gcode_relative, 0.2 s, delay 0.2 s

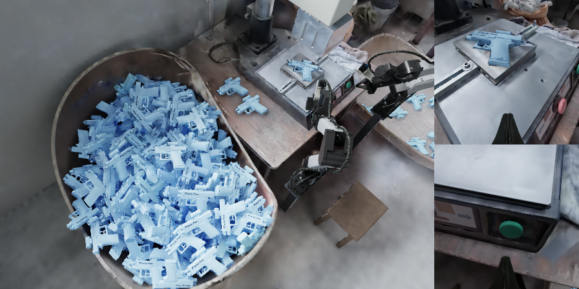R 164 -226 78, 63 17 -76, 26 -97 0, 0. L 246 46 146, 64 -63 -44, -70 -72 1, 2. Camera -111 961 1319, 35 -30 -89, -65 -76 0

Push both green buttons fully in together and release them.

T2 G91 G1 X-19.3 Y2.2 Z-9.8 A1.4 B1.7 C2.4 S0.0
